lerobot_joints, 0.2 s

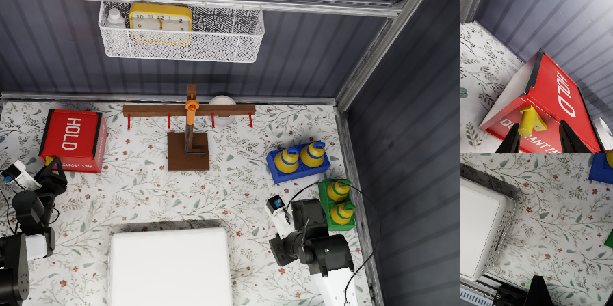R joints 7 65 71 -77 -5 -15, 222 -255 219, 30 15 -94, 41 -91 -1, 0. L joints 8 112 38 62 10 -40, 480 340 98, 98 -4 -19, 11 -73 68, 42. Camera 2 -2 1205, 42 -13 -90, -6 -99 12
{"right_j1.pos": 7.3, "right_j2.pos": 65.0, "right_j3.pos": 70.9, "right_j4.pos": -76.8, "right_j5.pos": -5.4, "right_j6.pos": -15.4, "right_grip.pos": 0, "left_j1.pos": 7.5, "left_j2.pos": 112.0, "left_j3.pos": 38.1, "left_j4.pos": 62.4, "left_j5.pos": 10.0, "left_j6.pos": -40.5, "left_grip.pos": 46}

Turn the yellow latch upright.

{"right_j1.pos": 7.3, "right_j2.pos": 65.0, "right_j3.pos": 70.9, "right_j4.pos": -76.8, "right_j5.pos": -5.4, "right_j6.pos": -15.4, "right_grip.pos": 0, "left_j1.pos": 5.1, "left_j2.pos": 108.3, "left_j3.pos": 38.7, "left_j4.pos": 58.9, "left_j5.pos": 8.1, "left_j6.pos": -41.3, "left_grip.pos": 47}
